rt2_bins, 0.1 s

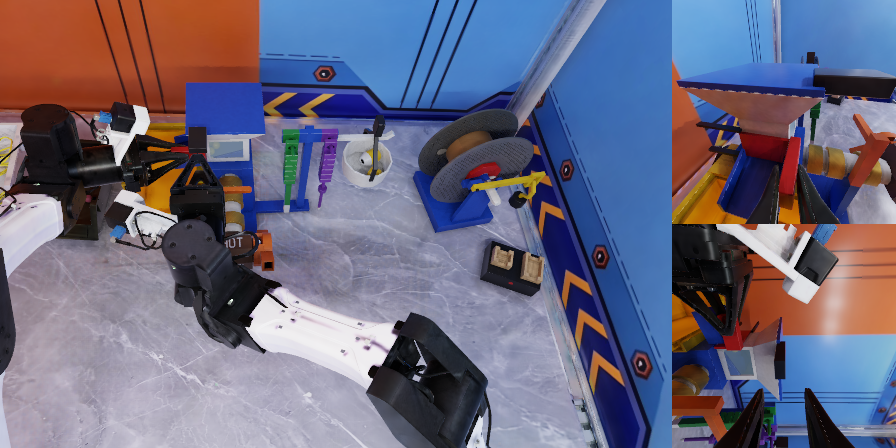R 439 76 256, 100 4 -1, 1 -2 100, 35. L 525 117 181, 27 -96 -9, -96 -27 0, 16. Camera 6 2 847, 50 -16 -85, -9 -99 14

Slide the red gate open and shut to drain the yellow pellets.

0 128 128 128 128 128 128 160 133 128 128 128 128 128 222
